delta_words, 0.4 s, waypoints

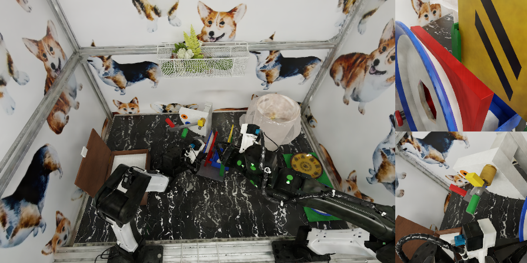R 73 559 400, -53 25 81, 70 67 25, 35. L 20 762 494, 77 26 58, 60 2 -80, 4. Camera 894, -1 77 63, 100 1 0

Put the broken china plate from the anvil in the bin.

R right 0 tipaway 0 open 1 L right 2 up 19 near 2 tipaway 0 close 4
